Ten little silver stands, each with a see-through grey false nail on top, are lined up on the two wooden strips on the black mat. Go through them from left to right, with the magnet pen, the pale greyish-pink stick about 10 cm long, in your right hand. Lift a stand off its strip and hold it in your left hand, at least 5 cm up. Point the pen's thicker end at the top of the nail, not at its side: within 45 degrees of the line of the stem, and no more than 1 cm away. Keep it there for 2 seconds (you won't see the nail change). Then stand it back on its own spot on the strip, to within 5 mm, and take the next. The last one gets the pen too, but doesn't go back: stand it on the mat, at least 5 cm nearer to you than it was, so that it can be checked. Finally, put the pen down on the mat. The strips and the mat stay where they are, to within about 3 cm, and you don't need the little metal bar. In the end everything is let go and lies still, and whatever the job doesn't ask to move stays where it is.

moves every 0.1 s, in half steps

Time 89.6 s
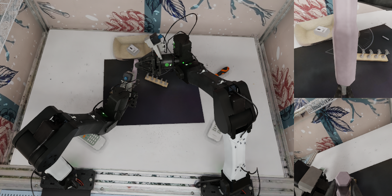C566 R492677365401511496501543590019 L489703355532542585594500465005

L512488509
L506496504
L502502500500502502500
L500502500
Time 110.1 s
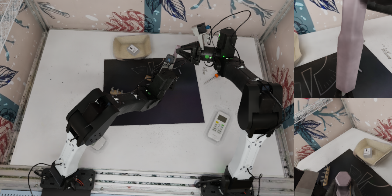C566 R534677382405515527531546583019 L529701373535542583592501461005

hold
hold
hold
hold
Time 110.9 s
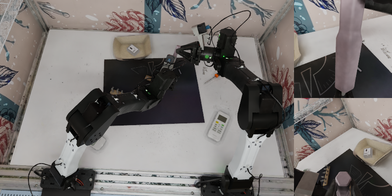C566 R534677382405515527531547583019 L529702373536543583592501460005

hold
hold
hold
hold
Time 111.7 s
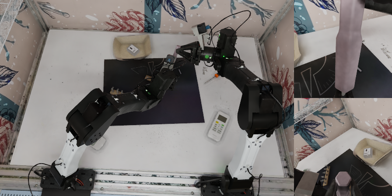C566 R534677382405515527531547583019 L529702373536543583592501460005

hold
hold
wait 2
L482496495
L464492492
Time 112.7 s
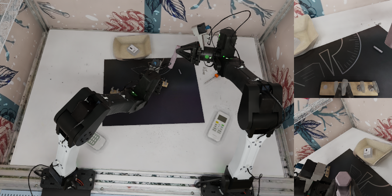C566 R534677382405515527531547583019 L512709371531552579592503462005

L434492507500504494500
L463526516500506494500
L493542522502508494500
L509554520504506496500
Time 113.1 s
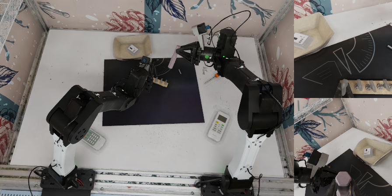C566 R534677382405515527531547583019 L504712374532552579592501461005

L511552511504506498500
L512532509506504496500
L511506511508502492500
L510500509506502492500
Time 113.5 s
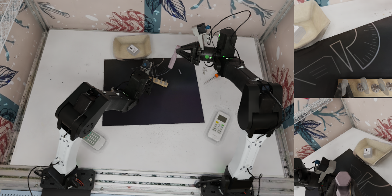C566 R534677382405515527531547583019 L505719375533552579592501460005

L506500504504502494500
L504500502
hold
hold
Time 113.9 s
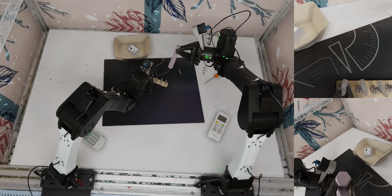C566 R534677382405515527531547583019 L506719375534551579591501460005

hold
hold
hold
L498498500502500500514
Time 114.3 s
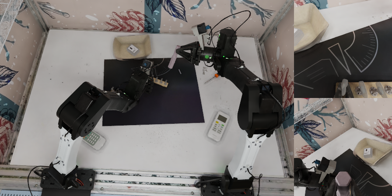C566 R534677382405515527531547583019 L506719376535550579591500459005

L498496500502500500513
L500490500502500500508
L500486500502500500500
L496480492
L493470484
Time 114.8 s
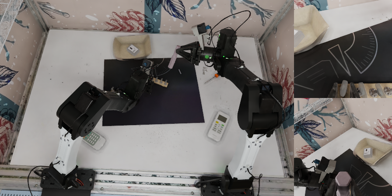C566 R534677382405515527531547583019 L506718376535550579591500459018

L489464473
L488454469502502498500
L497460448500502502500
L502478426496502506500
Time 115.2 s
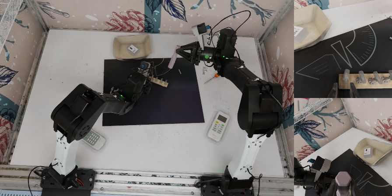C566 R534677382405515527531547583019 L504716373535550579591500459018

L525492445496500504500
L543500474500498500500
L527498513502492498500
L506504534502488500500
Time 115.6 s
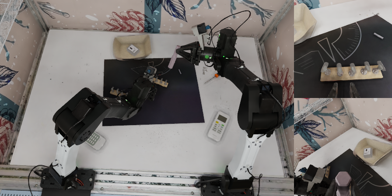C566 R534677382405515527531547583019 L510716366538551578590501456018

L497510528500492500500
L497508518
L500500508
L504494504
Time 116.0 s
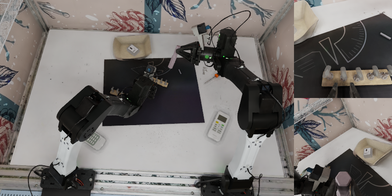C566 R534677382405515527531547583019 L510719369536551578591501458018

L504492504
L504492504
L504492504
L504494504
L502494502
L502494502
L502494502
L502494502
L502494502
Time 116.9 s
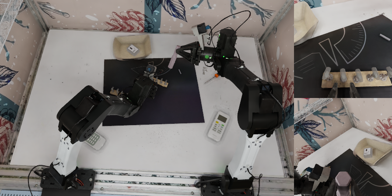C566 R534677382405515527530547583019 L510718370536551579591501458018

L502496502
hold
hold
L498504498
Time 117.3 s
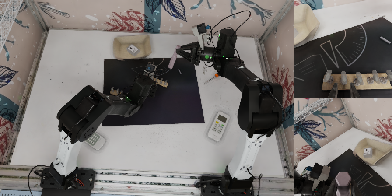C566 R534677382405515527530547583019 L510717370535550579591500459018

L498504498
L498504498
L498504498
L500506500
L504508502
L506512508
L507514512
L505514510
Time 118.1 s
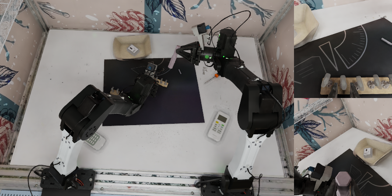C566 R534677382405515527530547583019 L511718372535550580592500460018

L504510508
L502506504
L502506500
L500506500
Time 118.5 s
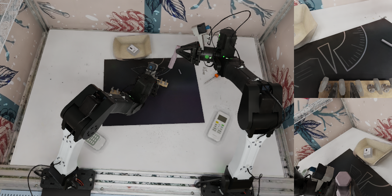C566 R534677382405515527530547583019 L512718373535550579592500460018

L500508498
L500508498
L498508498
L500506498
L500506498
L500506498
L500506498
L500506498
L500506498
L500504498
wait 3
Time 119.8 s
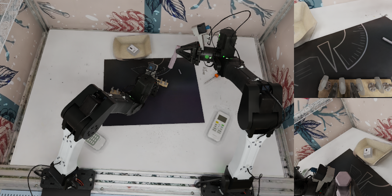C566 R534677382405515527530547583019 L511719372534550579592501460018

L500500500500500500488
L500500500500500500488
L500500500500500500495
hold
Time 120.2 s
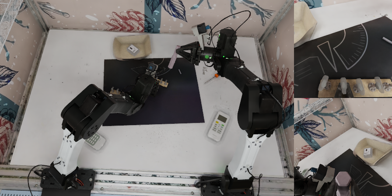C566 R534677382405515527530547583019 L511719372534551579592501460005

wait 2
L500500500500500500507
hold
L500472500502500498500
L502446500504500496500
L507404488
L513362475504500500500
L555382481510498501500
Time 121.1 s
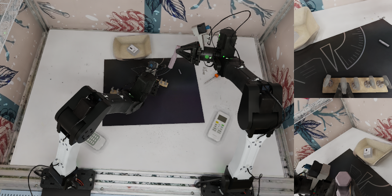C566 R534677382405515527530547583019 L512711371534551579591502460005

L597428487512498501500
L591484489508498504500
L559526489500496508500
L518518509500492502500
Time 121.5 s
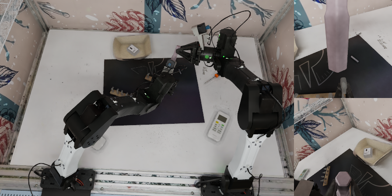C566 R534677382405515527530547583019 L529705368537547580590504457005

L504482534507492490500
L504466536509494486500
L504466530509496486500
L503478520507498490500
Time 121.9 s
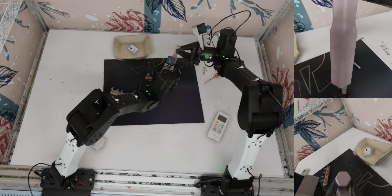C566 R534677382405515527530547583019 L530703372536544582591502459005

L505486512504498492500
L502490508504498494500
L498492508502498496500
L498492506
L498492506
L498492506
L498492506
L498492506
L498492506
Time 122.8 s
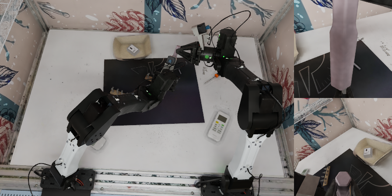C566 R534677382405515527530547583019 L530703372536544582591501459005

L498492506
L498494506
L500496504
hold
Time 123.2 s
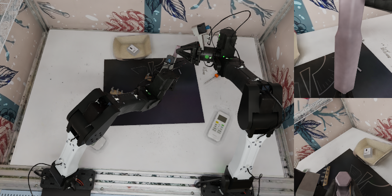C566 R534677382405515527530547583019 L529702373536543583592501460005

hold
hold
hold
hold
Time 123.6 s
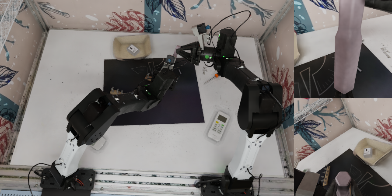C566 R534677382405515527530547583019 L530702373536543583592501460005

hold
hold
hold
hold
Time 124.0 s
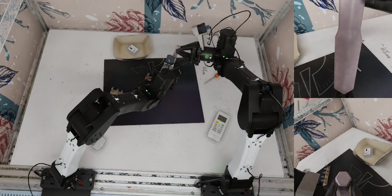C566 R534677382405515527530547583019 L530702373536543583592501460005

hold
hold
hold
hold
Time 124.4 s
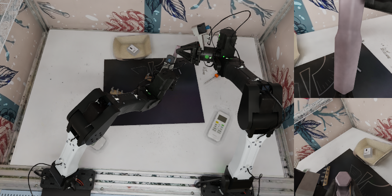C566 R534677382405515527530547583019 L530702373536543583592501460005

hold
hold
hold
hold
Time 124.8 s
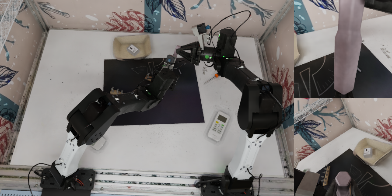C566 R534677382405515527530547583019 L530702373536543583592501460005

hold
hold
hold
hold
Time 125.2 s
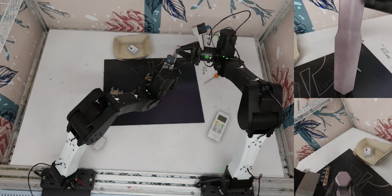C566 R534677382405515527530547583019 L530702373536543583592501460005

hold
hold
L480498491
L459496484
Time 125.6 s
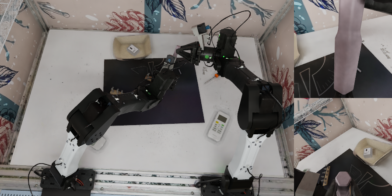C566 R534677382405515527530547583019 L529703373536543583592501460005

L417516470490500505500
L386518462481500511500
L401484485492502500500
L428464504503504490500
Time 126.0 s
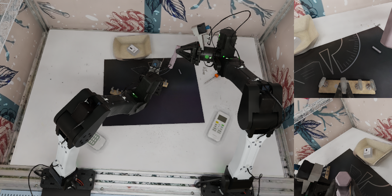C566 R534677382405515527530547583019 L513708370531550581593502463005

L469510512502508494500
L495558512498510498500
L510570507498510502500
L508576500496508504500
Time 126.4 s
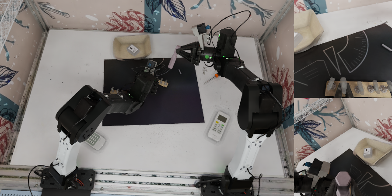C566 R534677382405515527530547583019 L510714373532550581593500463005

L506540500498506500500
L506508502502506496500
L504502500502506498500
L502504500
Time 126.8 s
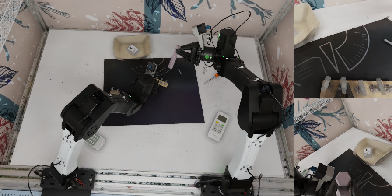C566 R534677382405515527530547583019 L511719373533550580592500461005

L500506498
L498506498
L498504498
L498506498
L498506498
L498506496
L498506496
L498506496
L498506496
L498506496
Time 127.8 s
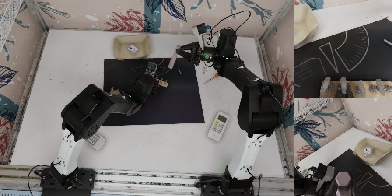C566 R534677382405515527530547583019 L511719373534549580592500461005

L498506496
L498506496
L496506498
L496504498
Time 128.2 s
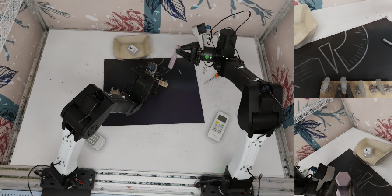C566 R534677382405515527530547583019 L511719373535550580592501460005

L496500498500500500514
L498496498500500500513
L498490498500500498508
L500486498
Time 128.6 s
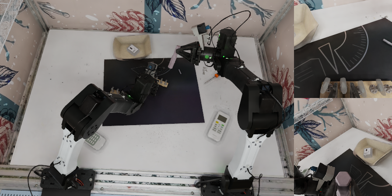C566 R534677382405515527530547583019 L511719373535550579591500459018

L496476492
L493468484
L487462473
L488452469502500496500
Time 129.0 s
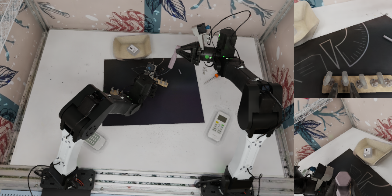C566 R534677382405515527530547583019 L509718371535551579591501459018

L501452452506502494500
L509464436510502495500
L528484455512500495500
L545494484517498491500
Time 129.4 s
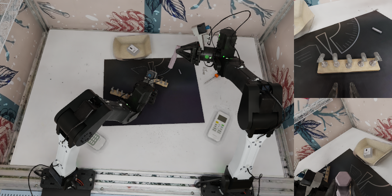C566 R534677382405515527530547583019 L511718363537549579590502456018

L531488524517492491500
L510500541510488493500
L502496534506490494500
L505486526504494494500
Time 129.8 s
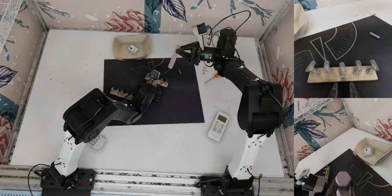C566 R534677382405515527530547583019 L514720365537546581590502457018

L505486516504496494500
L505490510
L504494508
L504494506
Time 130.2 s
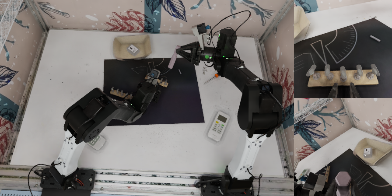C566 R534677382405515527530547583019 L514719367538544581591501458018

L504492506
L504492508
L504492506
L504492506
L504492506
L504492506
L502492506
L502494506
L500496504
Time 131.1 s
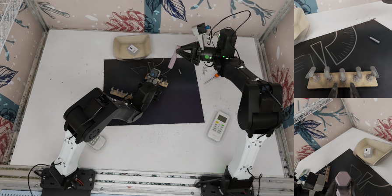C566 R534677382405515527530547583019 L515718367538544582591501458018

L500498504
L500496504
L500498504
L500498504
L498498502
L498498502
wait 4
L500500506
L503504510502496500500
L505504516
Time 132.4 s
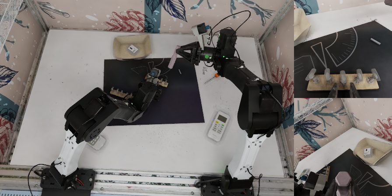C566 R534677382405515527530547583019 L515718368537543582591501459018

L505504518
L505500516
L503498514
L502502506
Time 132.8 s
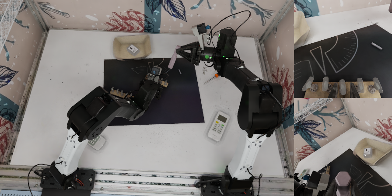C566 R534677382405515527530547583019 L517718371537541583591500460018

L498508500
L498510498
L498510498
L498508498
L498508498
L498506498
L498506498
L498508498
L498508498
L498506498
L498506498
L498508498
L498506498
L498506498
L496510498
L496514498496500504500
L494514498
L496514498
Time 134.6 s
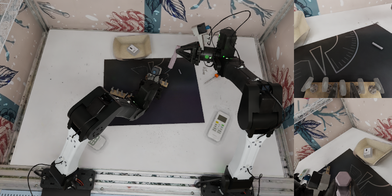C566 R534677382405515527530547583019 L517718371536542583592500460018

L496508498
L498504498498500502500
L498504498
L498504498
L498504498
L498504498
L498504498
L498504498
L498504498
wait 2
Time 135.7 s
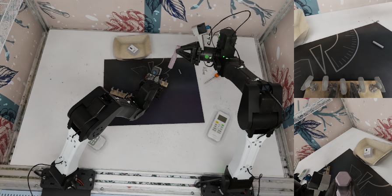C566 R534677382405515527530547583019 L516719370536543583592501460018

hold
hold
L500498500500500498488
L500496502500500498488
